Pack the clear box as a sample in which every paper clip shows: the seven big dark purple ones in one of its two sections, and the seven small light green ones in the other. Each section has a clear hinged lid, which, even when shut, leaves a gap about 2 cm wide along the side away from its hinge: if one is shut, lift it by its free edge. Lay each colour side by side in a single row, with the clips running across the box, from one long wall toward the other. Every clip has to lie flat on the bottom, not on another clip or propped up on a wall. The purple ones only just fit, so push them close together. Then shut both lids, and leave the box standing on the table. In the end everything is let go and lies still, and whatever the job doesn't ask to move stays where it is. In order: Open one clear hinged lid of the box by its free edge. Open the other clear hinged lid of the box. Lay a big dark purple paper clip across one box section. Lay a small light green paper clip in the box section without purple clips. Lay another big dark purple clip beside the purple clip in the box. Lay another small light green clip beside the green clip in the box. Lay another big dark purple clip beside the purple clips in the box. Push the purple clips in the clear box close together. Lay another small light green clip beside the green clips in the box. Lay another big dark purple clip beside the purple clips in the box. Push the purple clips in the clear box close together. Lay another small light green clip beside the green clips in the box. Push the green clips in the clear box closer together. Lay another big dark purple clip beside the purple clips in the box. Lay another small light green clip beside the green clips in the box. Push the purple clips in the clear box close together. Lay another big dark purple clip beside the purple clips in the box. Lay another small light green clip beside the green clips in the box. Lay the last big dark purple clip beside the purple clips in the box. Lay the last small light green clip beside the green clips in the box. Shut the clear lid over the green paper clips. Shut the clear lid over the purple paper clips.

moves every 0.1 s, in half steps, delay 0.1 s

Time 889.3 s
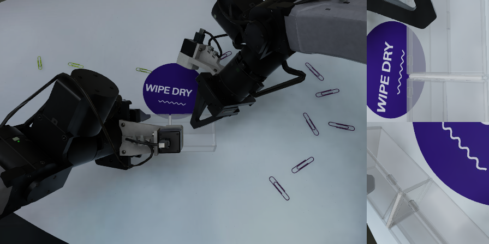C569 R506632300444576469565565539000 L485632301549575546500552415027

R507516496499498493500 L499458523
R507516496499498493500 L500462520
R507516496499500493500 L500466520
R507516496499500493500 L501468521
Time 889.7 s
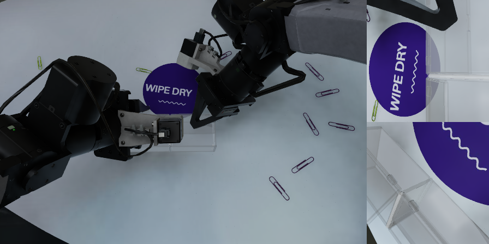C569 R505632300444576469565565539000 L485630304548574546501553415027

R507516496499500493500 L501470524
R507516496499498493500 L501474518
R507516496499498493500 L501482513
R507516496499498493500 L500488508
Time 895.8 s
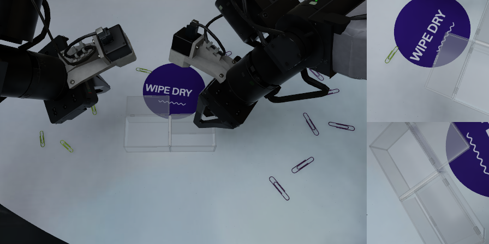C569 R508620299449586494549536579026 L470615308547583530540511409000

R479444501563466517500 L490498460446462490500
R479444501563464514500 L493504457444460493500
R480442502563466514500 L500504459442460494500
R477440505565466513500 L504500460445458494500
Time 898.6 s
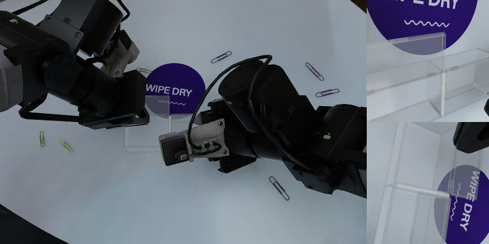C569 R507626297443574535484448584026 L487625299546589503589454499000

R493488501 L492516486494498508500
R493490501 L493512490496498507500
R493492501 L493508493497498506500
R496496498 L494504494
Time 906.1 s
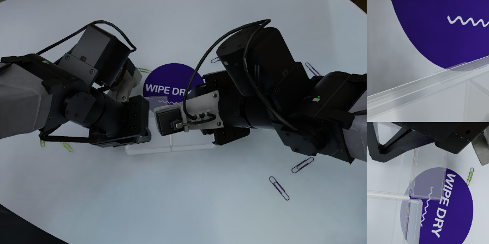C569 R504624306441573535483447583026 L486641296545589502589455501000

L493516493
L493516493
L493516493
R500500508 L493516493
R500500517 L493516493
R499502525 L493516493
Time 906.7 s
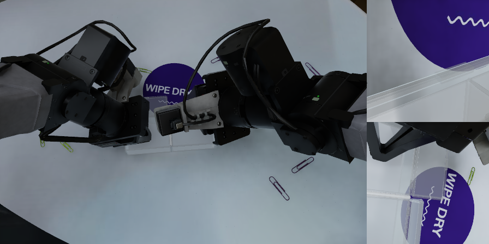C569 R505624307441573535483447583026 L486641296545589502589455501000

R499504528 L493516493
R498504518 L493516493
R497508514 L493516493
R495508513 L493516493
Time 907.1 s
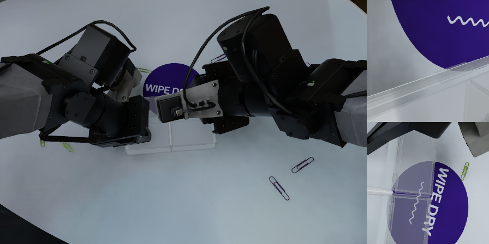C569 R505625311442574535484448584026 L486641296545589502589455501000

R495508515 L493516493
R497508517 L493516493
R494506517 L493516493
R491502514504498504500 L493516493
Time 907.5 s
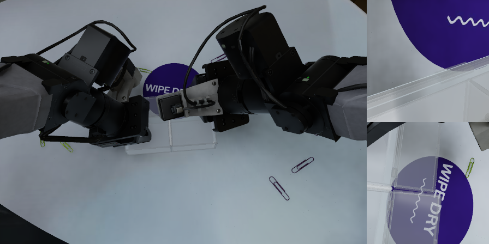C569 R505628312443575533483449585026 L486641296545589502589455501000

R490498512506498506500 L493516493
R488494514507498507500 L493516493
R488492514507500507500 L493516493
R490492512507500507500 L493516493
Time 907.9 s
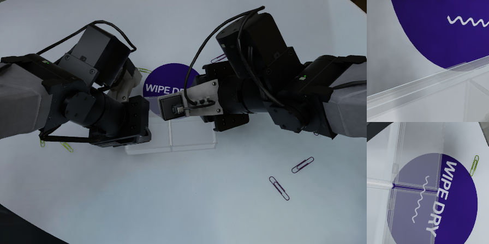C569 R506630313443576533482450585026 L486641296545589502589455501000

R490492510506500506500 L493516493
R490490510506500506500 L493516493
R491492508506500506500 L493516493
R491492508506500506500 L493516493
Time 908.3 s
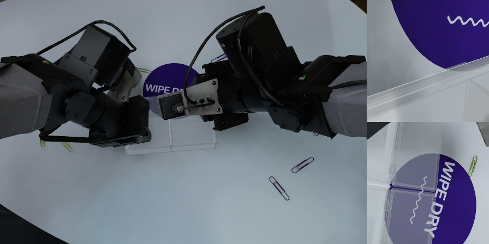C569 R505630313443575533482450585026 L486641296545589502589455501000

R493492507504500504500 L493516493
R496496504 L493516493
L493516493
L493516493
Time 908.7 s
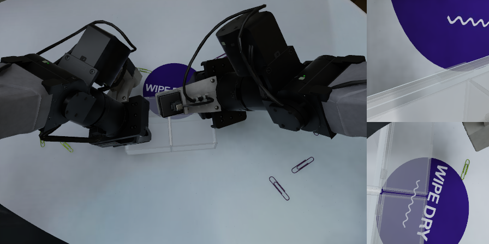C569 R504628314441573534483447583026 L486641296545589502589455501000

L493516493
L493516493
L493516493
R502478496 L496488496
R502454493 L499460499
R500442486 L500430500
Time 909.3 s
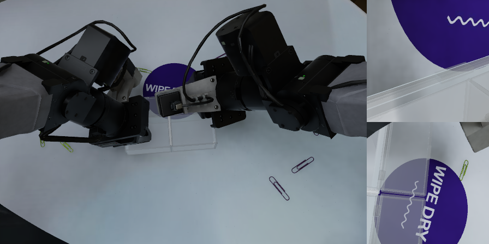C569 R504628314441573535484447583026 L486641296545589501589455501000

R503434475 L501404501
R506444472 L506400506
R509462475 L506384506506502494500
R506478478 L504378502504502496500
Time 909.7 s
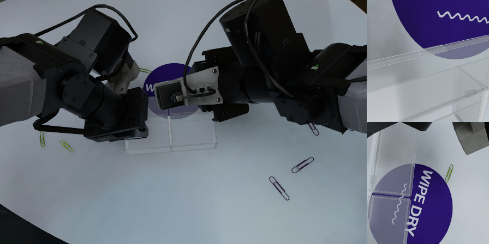C569 R504621314440572536484446583026 L485634296541591499591459502000

R515486472485510493509 L488396508503498509533
R522482465475520491509 L473416515501492521533
R538478453466530488505 L446442521499488534521
R554478440464536485500 L426462527496484542500
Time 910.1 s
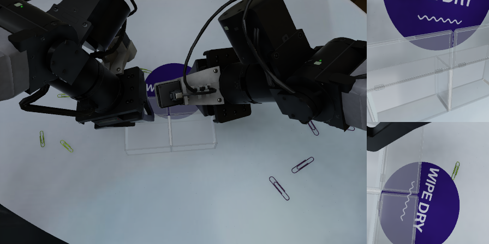C569 R505621312443575532486452587035 L485623299537593500593463503033

R567482431462540481500 L412476532495482547500
R571488430460542478500 L400484534493480548500
R574492430461544476500 L397480537496480548500
R577496430461546474500 L399476539497480549500
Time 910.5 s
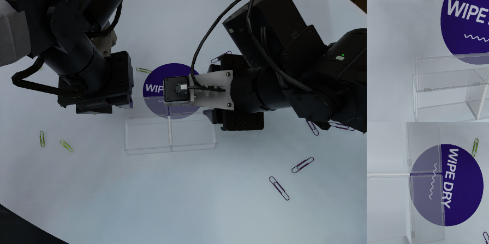C569 R511618305452583527499469595035 L474622304517599499598484511033

R580496427462546472500 L414500532498478535500
R580492427465546472500 L426528524499474523500
R581490428470548471500 L447538511500468511500
R582490427471548470500 L469542508501466507500
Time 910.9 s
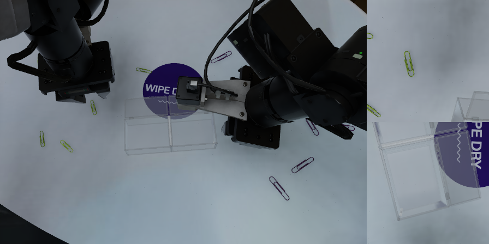C569 R519619296465592519516486598035 L463625308500600498598500520033

R582490427472548468500 L490522515506476503500
R587490429474548467500 L497504520508484500500
R588490427475548465500 L497492520510490499500
R588488427477548464500 L495490515507492499500
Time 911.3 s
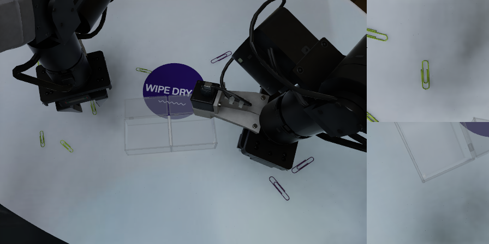C569 R527619288477597512535497593035 L461631308498600496596503529033

R588500427478548463500 L494488511506494500500
R585510433481546463500 L494488511506494500500
R578514442485536467500 L494488511506494500500
R572524448488536473500 L496488510504496499500
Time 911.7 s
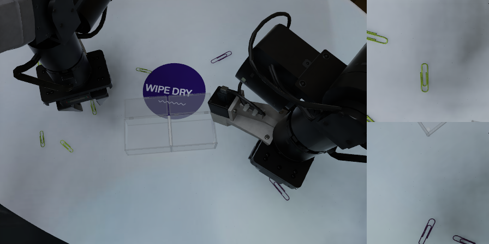C569 R533619281489599506554501584035 L461631308498600497595503531033

R568530452492534477500 L497488508
R562528458495532480500 L501488507
R553522466498526483500 L503488506
R539518477500524486500 L503490506
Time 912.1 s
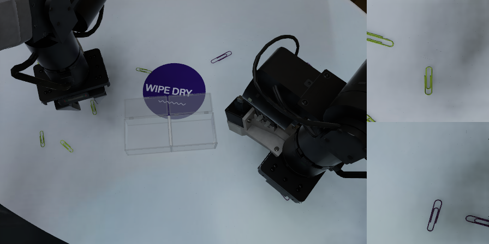C569 R539624276495600501566503575035 L460631309498600497594503533033

R533516482502522487500 L503490506
R529518487503522489500 L504490504
R529520487503522489500 L504490504
R529520487503522489500 L503492503
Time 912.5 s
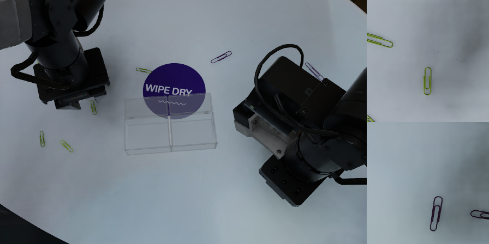C569 R539626275496600501574503567035 L460631309498600498594503533033

R529516487503518489500 L501494501
R527510488503512489500
R527506488502506487500
R529504487502504487500
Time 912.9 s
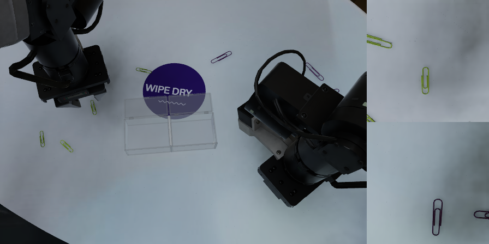C569 R540628275496600501579503561035 L460630310498600499594502533033

R530504485502502487500
R530504485502502487500
R527502488502500487500
R521500491502500490500
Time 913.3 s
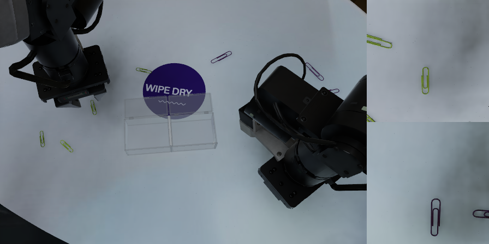C569 R540629275497600502580501560035 L460630310498600499594502533033

R519500491500500492500
R516500490497500494500
R512500492
R504500496
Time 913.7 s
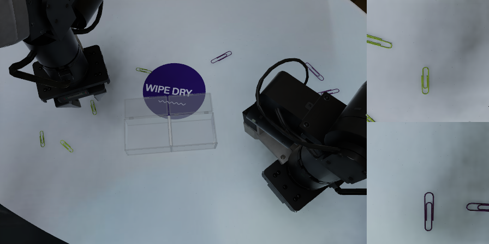C569 R542629274500600503580498560035 L460630310498600499594502533033

hold
hold
hold
hold
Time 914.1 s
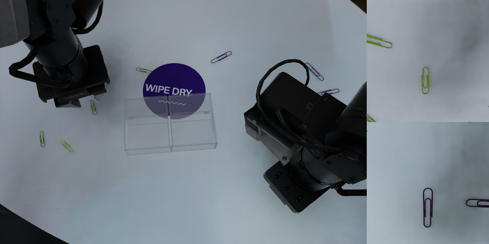C569 R543629274501600503580497560035 L460630310498600499594502533033

R499514501 L497514503
R497528503 L493528504
R491542505 L494542511
R480546516 L494556514
R473542521 L496560510
R475538521504500507500 L496566501494502503500
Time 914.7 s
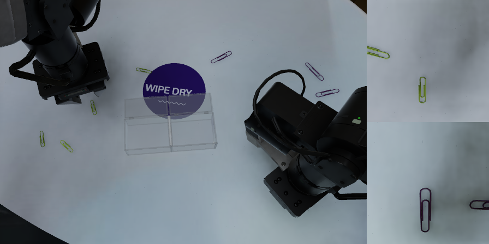C569 R544633273504600500580497560035 L460631312500600502594499534033

R478534518504500507500 L494566494493502504500
R481530515504500507500 L493560493493502504500
R483528514504500504500 L494556494493502504500
R484528512504500504500 L493556493493502504500
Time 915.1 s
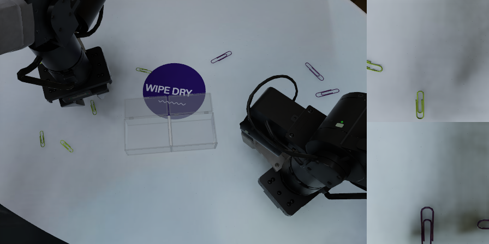C569 R544638273504600501580497560035 L460635313500600503594499534033

R484524512504500504500 L493552490493502504500
R486524511503500506500 L492554488490502504500
R486524514503500506500 L493554490491502503500
R486522511504500504500 L493552490490502504500
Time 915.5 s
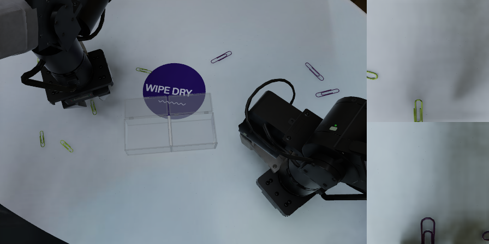C569 R543640273503600501580497560035 L460637313500600503594499533033

R486516511 L493546487490502504500
R486512511 L493540487491502503500
R488512511 L493538487493502504500
R488512511 L492538486493502504500
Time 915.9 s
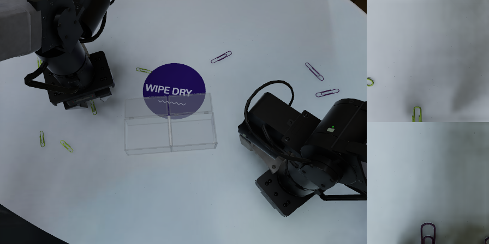C569 R543641273503600501580497560035 L460639313500600503594499533033

R488512511 L492536486491502503500
R488512511 L492530488493502504500
R488512511 L494520494
R488512511 L497512497
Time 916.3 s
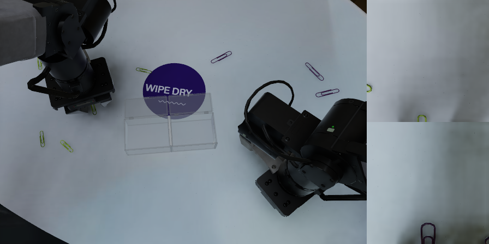C569 R543641273503600501580497560035 L460642312499600500595501533033

R488512511 L497512497
R488512511 L496512496
R488512511 L497512497
R488512511 L496512496
R488512511 L496512496
R488512511 L497512497
R488512511 L497512497
R488512511 L496512496
R488512511 L497512497
R488510511503500503473 L497508497497500503474
R488506511503500503473 L497506497497500503474
R487506510503500506486 L494506494497498503488
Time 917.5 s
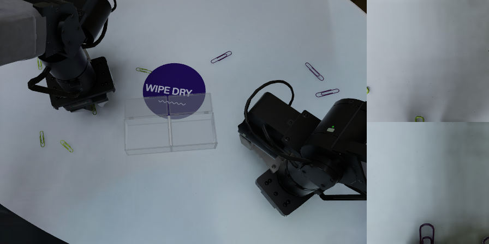C569 R543641274504600502580496560015 L460642313500600501595500532013

R487506507 L493504493
R487492507 L493490493
R487478504 L493476493
R486444505 L493444493
R484412507 L493412493
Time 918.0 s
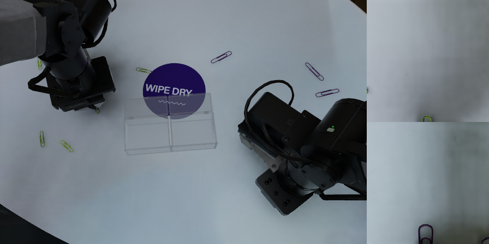C569 R543640274504600502580496560009 L460641312500600501595500532007

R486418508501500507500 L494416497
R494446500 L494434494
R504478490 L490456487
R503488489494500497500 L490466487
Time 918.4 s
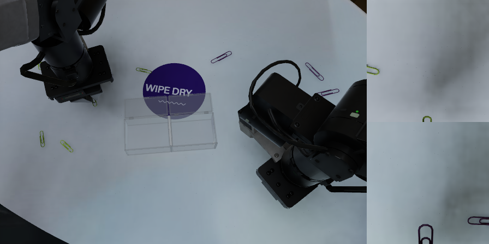C569 R541631276501600504580497560009 L460635313499600500595501532007

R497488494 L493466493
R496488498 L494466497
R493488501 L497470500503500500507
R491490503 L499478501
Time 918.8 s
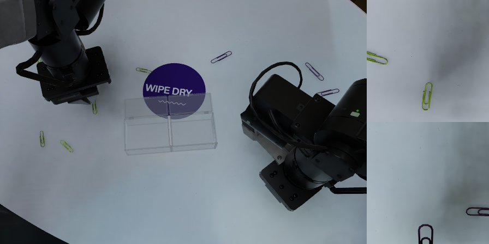C569 R542631275503600503580496560009 L460633312499600498595502533004

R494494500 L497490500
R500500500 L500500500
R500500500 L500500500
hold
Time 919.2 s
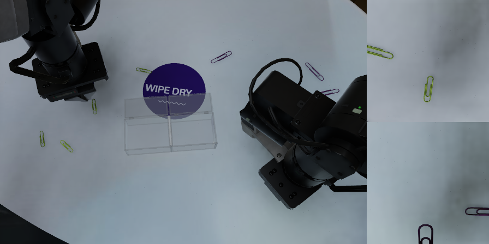C569 R542630275502600503580496560009 L459630312499600499594502533004

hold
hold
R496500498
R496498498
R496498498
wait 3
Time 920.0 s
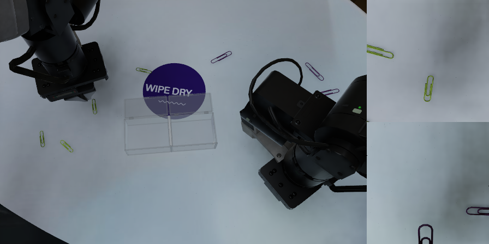C569 R542630275502600503580497560009 L459630312498600499594502533004

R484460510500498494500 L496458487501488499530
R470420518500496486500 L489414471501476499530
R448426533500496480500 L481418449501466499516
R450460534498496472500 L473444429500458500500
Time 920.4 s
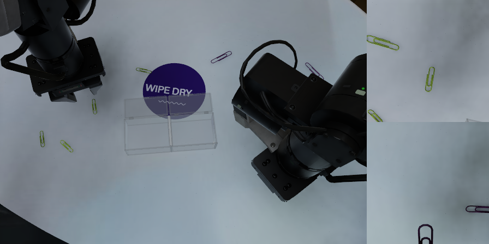C569 R536621278500600504580497561009 L459624311499600501593500537033

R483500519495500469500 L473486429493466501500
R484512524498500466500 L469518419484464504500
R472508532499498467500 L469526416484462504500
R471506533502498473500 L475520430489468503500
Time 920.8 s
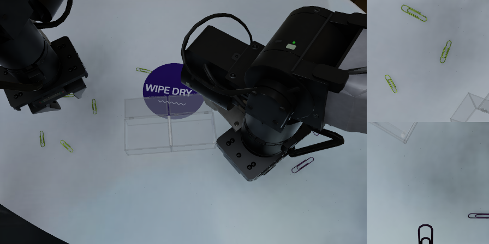C569 R527617283510600502578491561009 L456617302500600503586498551033

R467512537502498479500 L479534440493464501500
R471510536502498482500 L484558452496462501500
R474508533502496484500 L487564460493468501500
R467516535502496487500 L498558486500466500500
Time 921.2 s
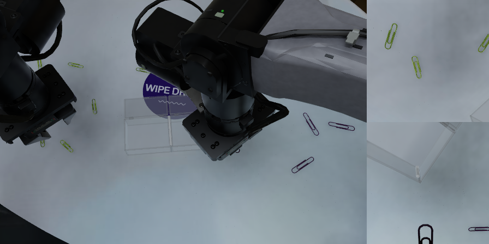C569 R517617289514599502578488562009 L452622292498600498578502563033

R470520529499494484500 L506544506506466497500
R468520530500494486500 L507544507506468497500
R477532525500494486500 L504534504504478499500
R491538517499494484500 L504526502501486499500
